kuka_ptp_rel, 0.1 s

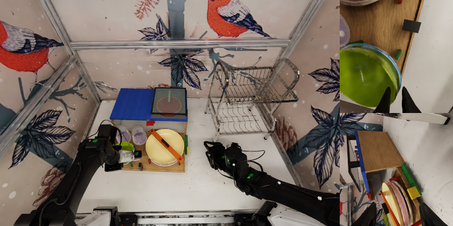R joints 37 67 19 22 8 93, 290 -116 124, 79 42 -44, -39 -22 -90, 57. L joints -1 70 51 -58 3 82, 231 294 115, 19 -5 -98, -97 -13 -19, 16. Camera -48 61 797, 64 0 -77, -1 -100 -1

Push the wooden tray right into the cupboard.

R: GRIP(58.2)
L: PTP_REL {A1 -0.60, A2 -1.48, A3 0.87, A4 -1.87, A5 0.35, A6 -1.84}
L: GRIP(31.9)
